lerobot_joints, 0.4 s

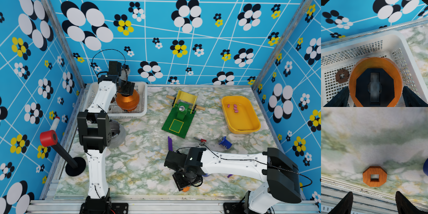R joints 68 96 63 -58 0 46, 106 -42 55, -1 0 -100, 37 -93 0, 65. L joints -2 127 119 -43 7 10, 581 261 158, 61 -14 -78, -25 -97 -2, 83. Camera -126 86 876, 62 -2 -78, -1 -100 2
{"right_j1.pos": 68.1, "right_j2.pos": 95.7, "right_j3.pos": 63.3, "right_j4.pos": -57.9, "right_j5.pos": 0.1, "right_j6.pos": 46.0, "right_grip.pos": 71, "left_j1.pos": -2.2, "left_j2.pos": 126.9, "left_j3.pos": 119.2, "left_j4.pos": -43.2, "left_j5.pos": 7.0, "left_j6.pos": 10.0, "left_grip.pos": 90}

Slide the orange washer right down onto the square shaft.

{"right_j1.pos": 68.1, "right_j2.pos": 95.7, "right_j3.pos": 63.3, "right_j4.pos": -57.9, "right_j5.pos": 0.1, "right_j6.pos": 46.0, "right_grip.pos": 70, "left_j1.pos": -1.4, "left_j2.pos": 123.8, "left_j3.pos": 124.4, "left_j4.pos": -51.5, "left_j5.pos": 8.1, "left_j6.pos": 11.3, "left_grip.pos": 91}
